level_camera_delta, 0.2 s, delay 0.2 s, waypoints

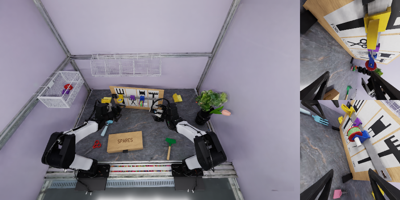R 32 730 490, -65 42 63, 36 -56 75, 78. L -220 746 503, 57 47 67, 41 -87 26, 92. Camera 886, -1 77 63, 100 1 0

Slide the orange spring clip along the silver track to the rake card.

R512516493476519510499 L452516494492524523501
